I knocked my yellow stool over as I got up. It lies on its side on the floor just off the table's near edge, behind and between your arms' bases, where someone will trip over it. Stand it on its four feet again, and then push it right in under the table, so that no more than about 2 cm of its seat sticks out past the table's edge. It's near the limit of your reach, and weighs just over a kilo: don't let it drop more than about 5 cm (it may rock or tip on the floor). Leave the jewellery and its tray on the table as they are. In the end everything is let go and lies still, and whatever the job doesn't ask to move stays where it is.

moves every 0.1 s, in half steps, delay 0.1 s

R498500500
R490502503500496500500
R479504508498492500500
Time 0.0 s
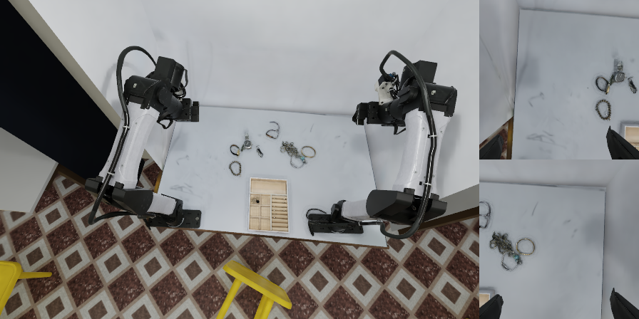C563 R606649362503588547600500495092 L453649368501589546600499498092

R463508513498486500500
R447512516496482502500
R435516517494478502500
R423522520492474503500
R413524517492470503500
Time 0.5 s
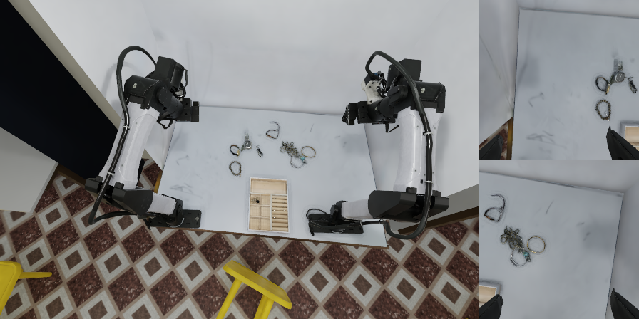C563 R598650364497589546600501506092 L453649368501589546600499498092

R401526513492468503500
R390526506492466501500
R382530499492462501500
R375532489490460499500
R368534478490458499500
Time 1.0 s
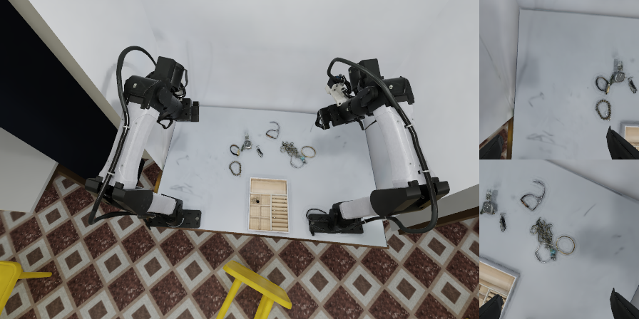C563 R574655365483591537593503535092 L453649368501589546600499498092

R361536464490456497500
R360538448490456497500
R361538432490454495500
R364540418489454493500
R368542404491452493500
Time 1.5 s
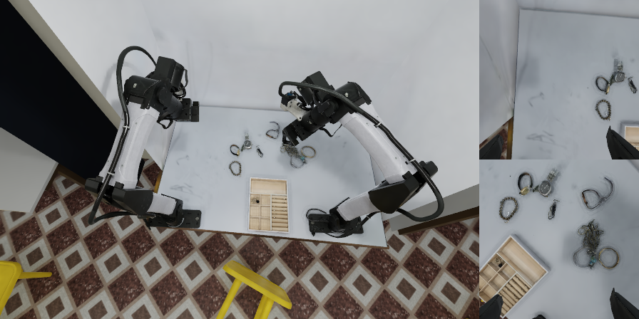C563 R544661354474594522574505567092 L453649368501589546600499498092

R375544387491452491500
R386544372493450488500
R397544359495450488500
R413544350495450488500
R428544343497452488500
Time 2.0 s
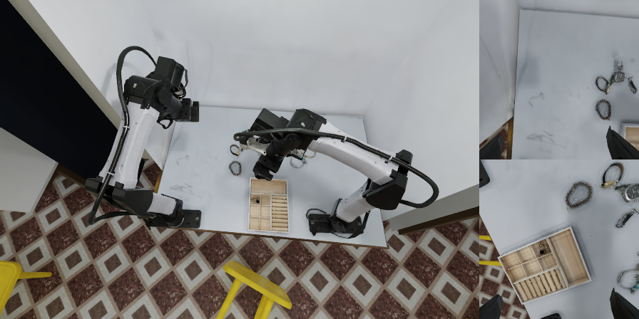C563 R520669330474596507545506589092 L453649368501589546600499498092

R444544338499452488500
R461546332499452488500
R478544333501452488500
R494544336503454488500
R508544339503456490500
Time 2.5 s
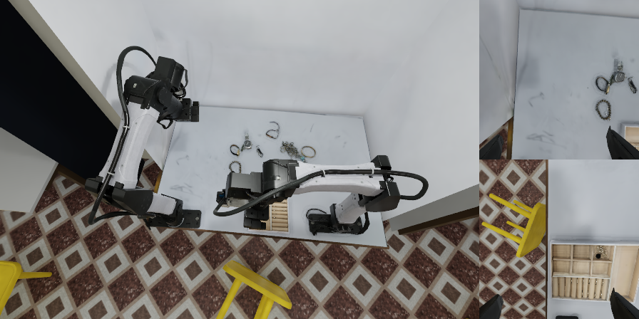C563 R509676294481598496506506600092 L453649368501589546600499498092

R521542346505458490500
R533540355505460490500
R542540366505462492500
R549538378506464494500
R554536392508468493500
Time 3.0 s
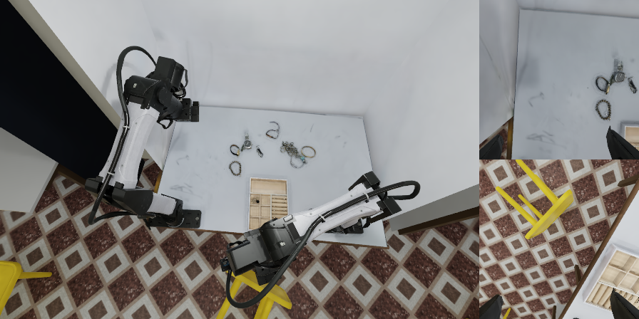C563 R514683260490599492472505596092 L453649368501589546600499498092

R555532404508470493500
R552532416508474495500
R549528428508478497500
R544526443508480497500
R537522455506484498500
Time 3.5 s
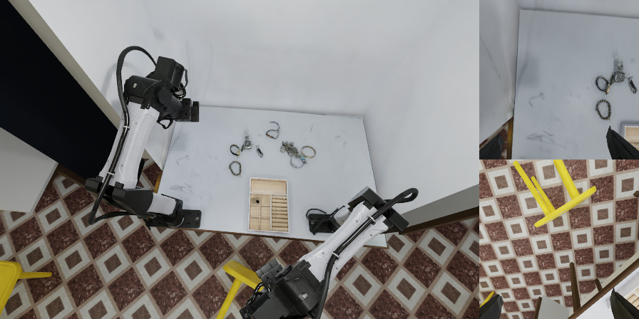C563 R527689238496600493448503585092 L453649368501589546600499498092

R528520468506490500500
R516516479504494500500
R509514489
R502512496
R502512498
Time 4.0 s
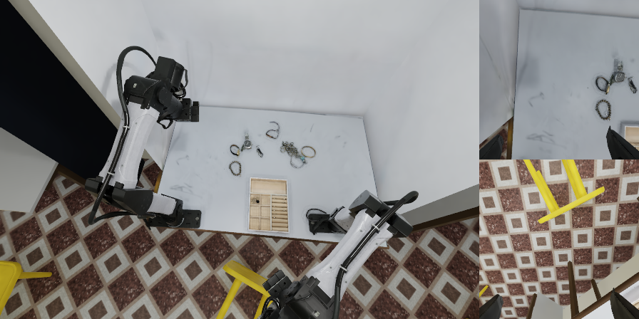C563 R531690233497600494442503582092 L453649368501589546600499498092

R502512498
R502512498
R502508498
R500506498
hold
hold
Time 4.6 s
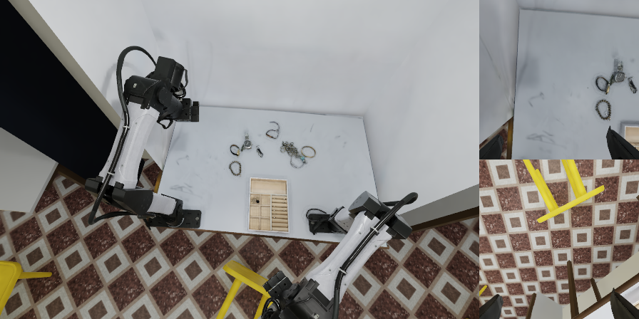C563 R531691233497600495442502582092 L453649368501589546600499498092

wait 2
R498502498500502500500
R489512493502506500500
R479530484506512498500
R466548474508520497500
R451558462508528499500
R438566454506536504500
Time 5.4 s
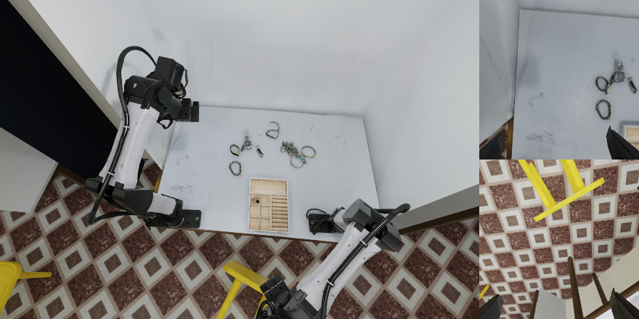C563 R529700231500600502448499585092 L453649368501589546600499498092

R432580451508542505500
R432602455512548505500
R433622457515552507500
R437638463517556509500
R444650472517558511500
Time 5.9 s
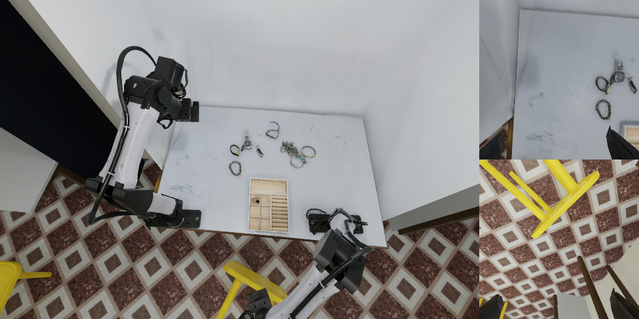C563 R519722224503599511469491595092 L453649368501589546600499498092

R452660481517558513500
R463666493519558515500
R472668502519556515500
R483666511519554517500
R491658519519552519500
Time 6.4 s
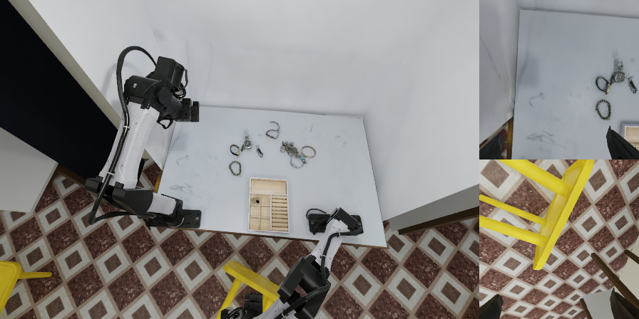C563 R513764223506596526506474596092 L453649368501589546600499498092

R498644524517548519500
R500630526516544521500
R502610526513538519500
R502588524511532519500
R497564516507524518500
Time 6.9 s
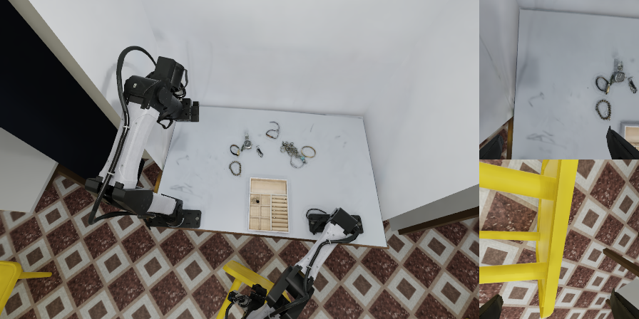C563 R517796230508593537533463587092 L453649368501589546600499498092

R490536505505516514500
R483512493501510512500
R479498488499506510500
R479492488499502508500
R479492488498500506500
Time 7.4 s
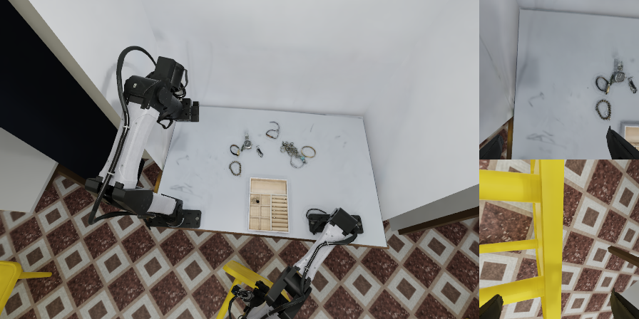C563 R519803233508591540542461582092 L453649368501589546600499498092

R481492487498500506500
R481494489498500506500
R490496495
R494498498
hold
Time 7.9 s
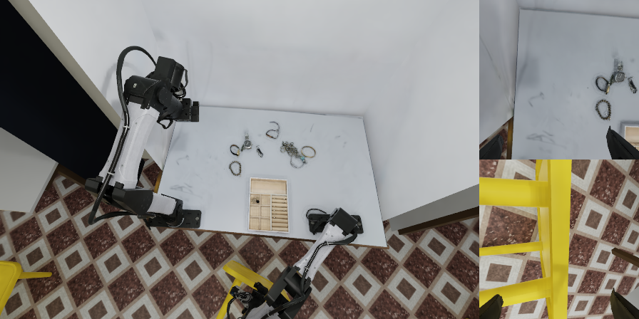C563 R517802232505592539544463582092 L453649368501589546600499498092

hold
hold
hold
R505514508
R509526513
R514546521
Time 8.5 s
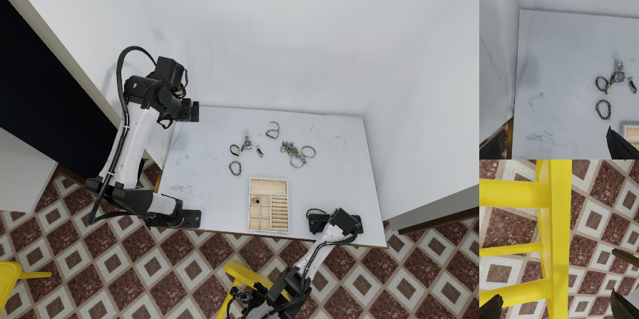C563 R517802232505592539544463582092 L453649368501589546600499498092

R516560527
R518566533
R516564531
R503542520
R495532510
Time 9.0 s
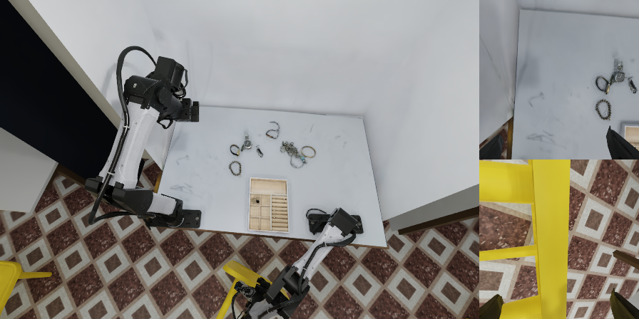C563 R522815237506591540543461581092 L453649368501589546600499498092

R490526505
R490528507
R495524510
R495520512
R493518509
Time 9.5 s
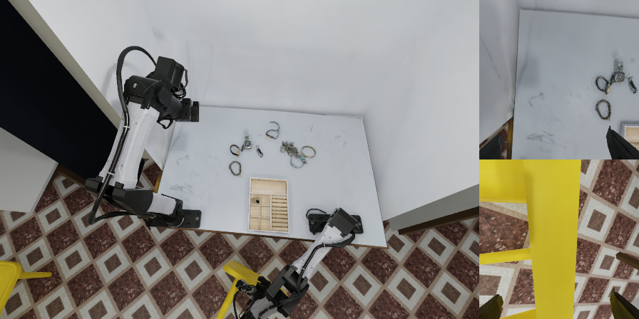C563 R523821238505591540543462582092 L453649368501589546600499498092

R490516507
R490518507
R491518509
R491514509
R491508509496500500460
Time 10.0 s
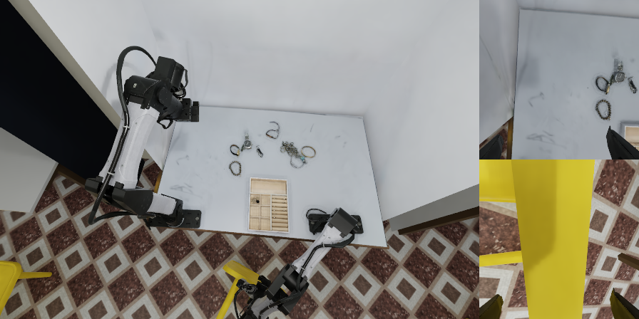C563 R523824239505592540544462582092 L453649368501589546600499498092

R488504507496500500460
R491500509498500498460
R495498510500500496460
R495500510500498498460
R492500505498500498477
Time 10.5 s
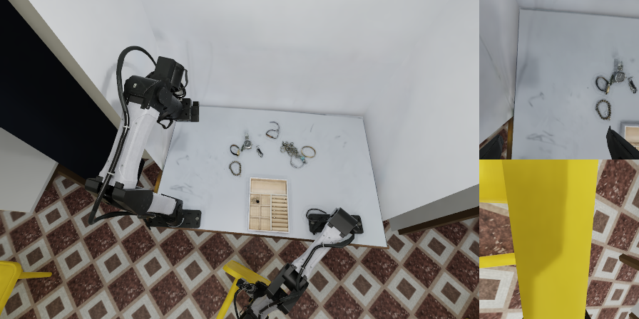C563 R523825239504592540544463582024 L453649368501589546600499498092

R492500507498500498477
R492500505498498498477
R492500505
R492500507
R492500505
R492500507
R492500507
R492500507
R494500506
R494500506
R494500506
R494500506
R494500506
R492500505
R494500506
R494488506
R494476506
R495452508
R490432503500498498490
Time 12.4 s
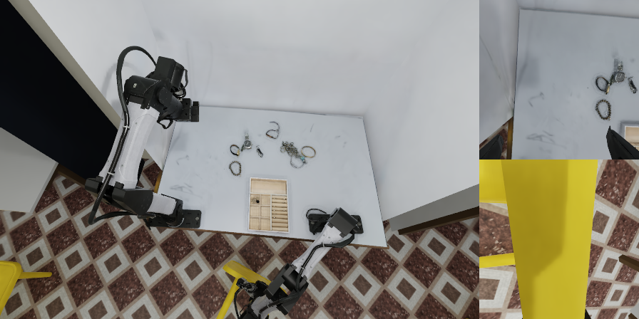C563 R523825240504592539543463582024 L453649368501589546600499498092

R478410504502490496490
R457390493504482500490
R437386487504470502490
R420384482504462506490
R408386479505458508490
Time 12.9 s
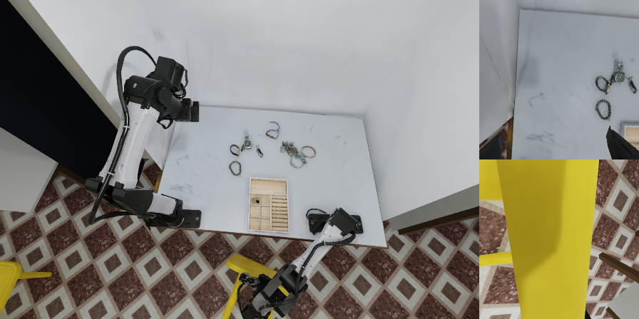C563 R528819248509589544535456582024 L453649368501589546600499498092

R400388479505456512490
R396392482507454514490
R397396488509452513490
R397400490511450515490
R399400493511450515490
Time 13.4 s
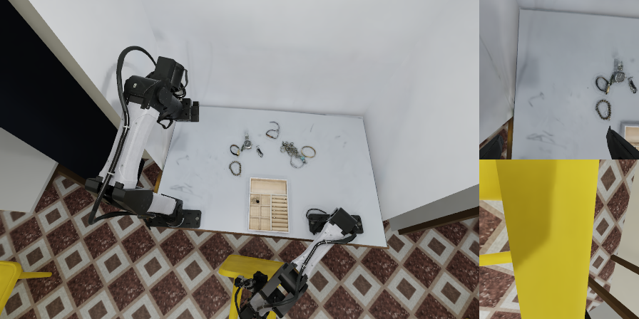C563 R521810251500587550509450586024 L453649368501589546600499498092

R399398495513448515490
R397396496515448515490
R395394496517448517490
R393394496517446519490
R393392496520446521490
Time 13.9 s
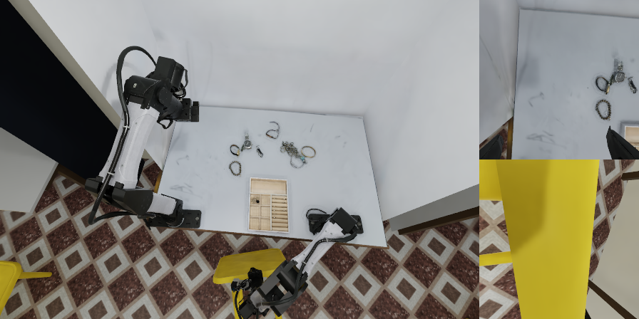C563 R514806255485584552483446582024 L453649368501589546600499498092

R391390496520446523490
R392388498522446524490
R394386500524446524490
R396386502526446526490
R394386502528448528490
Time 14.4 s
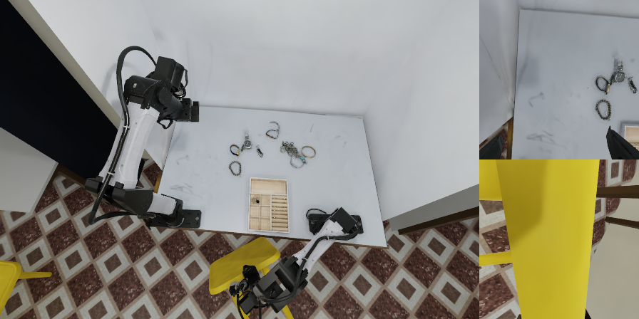C563 R507802257467581548462442572024 L453649368501589546600499498092

R396386502528448530490
R396384502528450530490
R410388499526466526490
R410388499526468528490
R406390499522466532490
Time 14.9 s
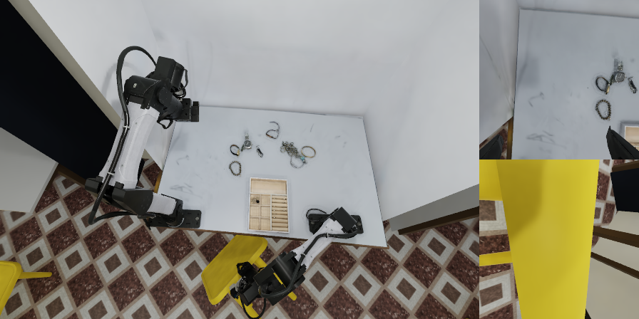C563 R498799260447576537443435551024 L453649368501589546600499498092

R400390497519462537490
R397392496519460537490
R406400497519458535490
R416410498520458531490
R424422500520458529490
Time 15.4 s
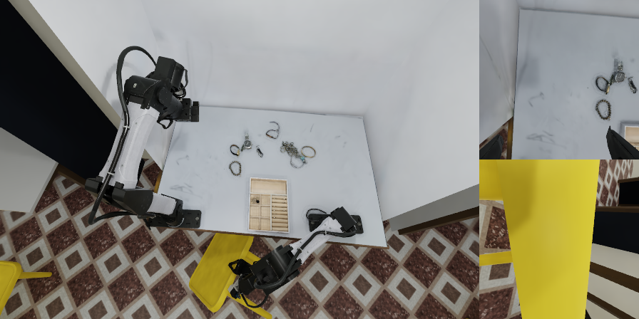C563 R488792260428566522441425531024 L453649368501589546600499498092

R432434501518458527490
R440444500514458525490
R440446496510458525490
R441462490506462526490
R439472483502466528490
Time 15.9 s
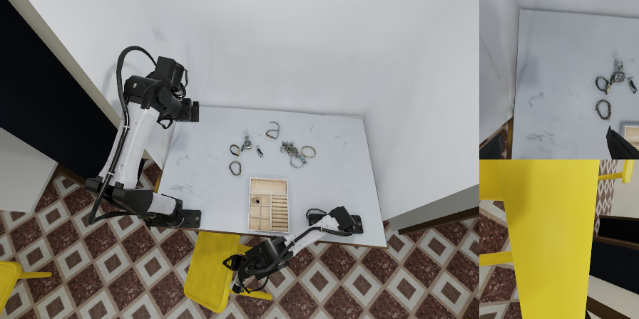C563 R482791263420559505441420509024 L453649368501589546600499498092

R438480475498476528490
R435476467494484529490
R429460465492492529490
R437462467492494525490
R446470470492496523490
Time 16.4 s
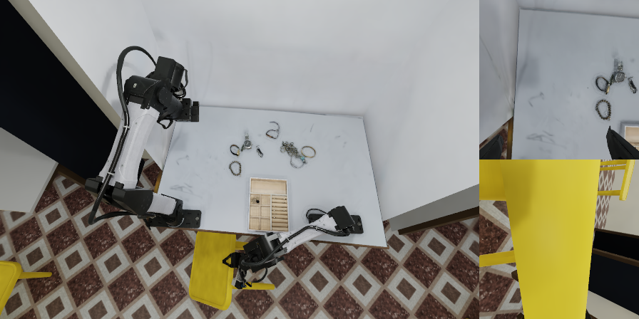C563 R481797264418557498443418501025 L453649368501589546600499498092

R452476476492498521490
R458482477491500519490
R464486479491500517490
R470492480491500515490
R476498480491500513490
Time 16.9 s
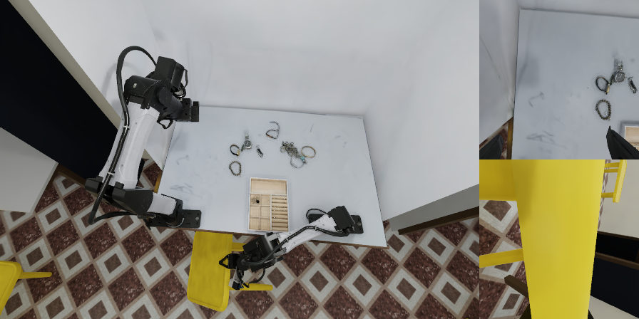C563 R477798263416553497447415500028 L453649368501589546600499498092

R480500479491500511490
R484498479491498511490
R490498479491498509490
R492498479490498507490
R492496477490496507490
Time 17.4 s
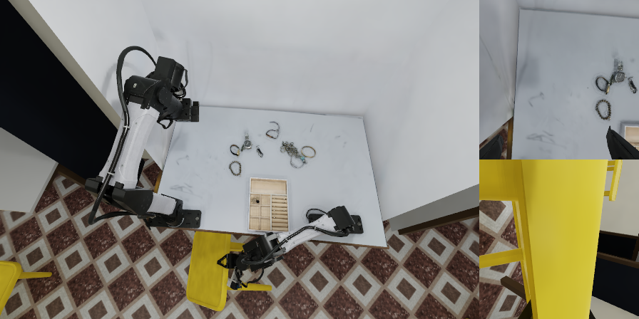C563 R475798264414551498449414501029 L453649368501589546600499498092

R492496479490496507490
R492496477490496507490
R494498476490496507490
R492496477490496507490
R492496477490496507490
R492496477490496507490
R492496477490496507490
R494496476490496507490
R494496476490496507490
R494490478490496507490
R497482480490496507490
R497466480491496509490
R499454482493496509490
R490440479493496511490
R476426476493496513490
R460416471493496517490
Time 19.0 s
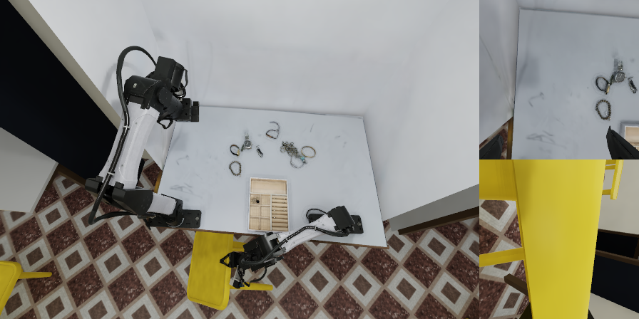C563 R479798265415552498448415502027 L453649368501589546600499498092

R443406468496494522490
R437406467496496524490
R437408467496496524490
R435408467496496524490
R435408469496496524490
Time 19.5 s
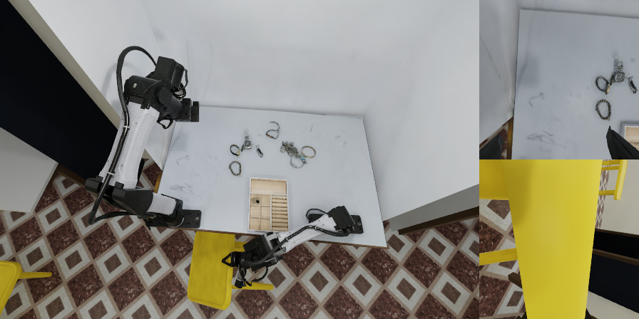C563 R480797265416554497446416502025 L453649368501589546600499498092

R435408469496496526490
R435408469496496526490
R436410471496498526490
R436412473494500525490
R440418478492502523490
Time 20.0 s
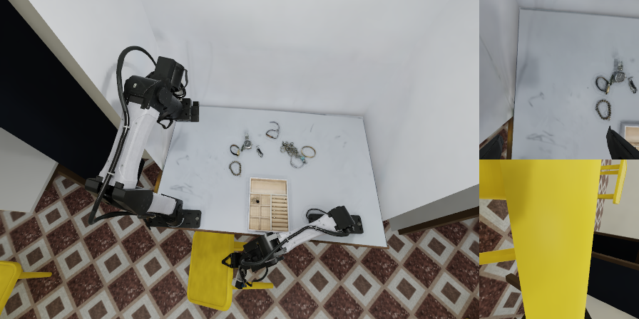C563 R480796264416554496446416499025 L453649368501589546600499498092

R448430482490504521490
R463450487491502515490
R481476491494502506490
R498500498
R506514502
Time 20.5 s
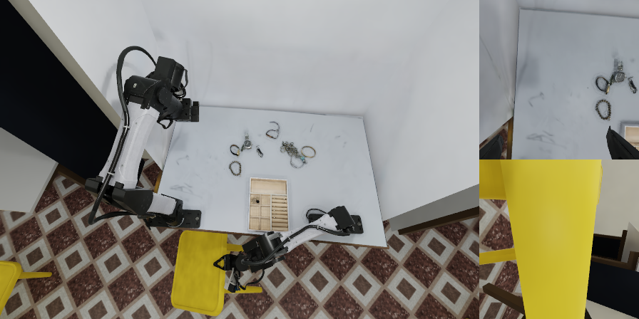C563 R472785261410544495456410502025 L453649368501589546600499498092

R508516501
R506512502
R504510502
R504508502
R504508502
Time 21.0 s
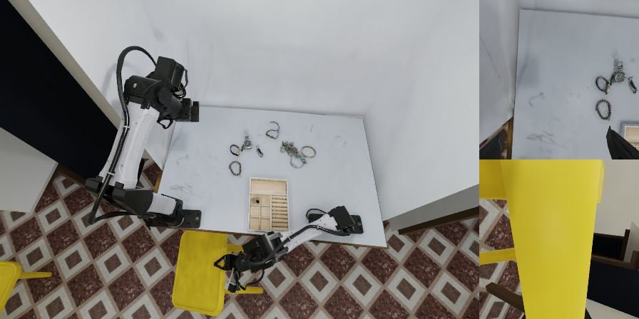C563 R472785261411545495455411502025 L453649368501589546600499498092

R504508502
R504508502
R504508502
R512514501
R518518499500500496490
R526532498
R532542498500500494490
R528538500500500494490
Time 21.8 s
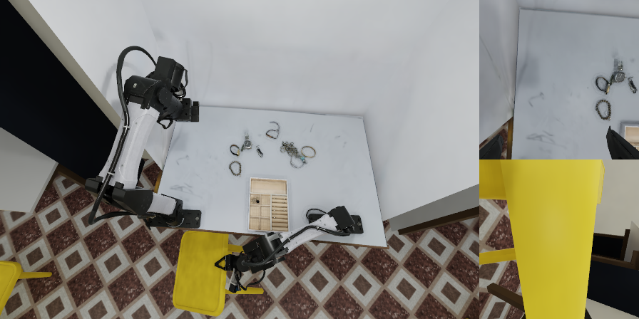C563 R473787261411545495455411503025 L453649368501589546600499498092

R518538503502500494490
R508532505
R500528504
R500522504
R502524504
